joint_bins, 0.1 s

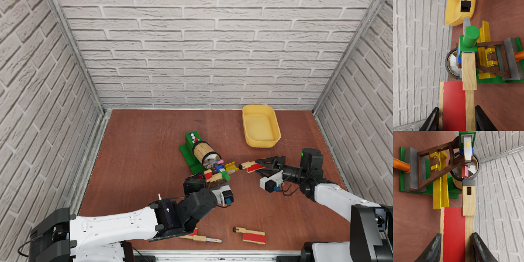R joints 0 77 30 12 -57 -100, 311 -168 153, 45 83 -32, 46 9 89, 39. L joints -69 69 41 -8 -48 48, 230 50 202, 88 -25 -41, -44 -11 -89, 40. Camera -131 70 901, 63 0 -77, 0 -100 0

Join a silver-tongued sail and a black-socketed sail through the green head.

128 128 128 128 128 128 93 127 129 129 128 128 127 94
